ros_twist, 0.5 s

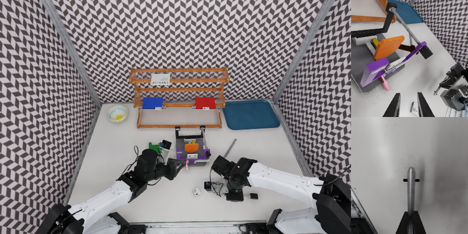R 141 -155 44, 0 -3 -100, 100 -10 0, 7. L 242 56 141, 45 -78 -43, -58 -62 52, 25. Camera -104 64 875, 64 1 -77, -1 -100 -2

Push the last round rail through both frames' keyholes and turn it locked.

right_twist: {linear: {x: 0.036, y: -0.027, z: 0.006}, angular: {x: 0.00, y: 0.00, z: -0.71}}
right_gripper: {position: 0.000}
left_twist: {linear: {x: 0.000, y: 0.000, z: 0.000}, angular: {x: 0.00, y: 0.00, z: 0.00}}
left_gripper: {position: 0.024}
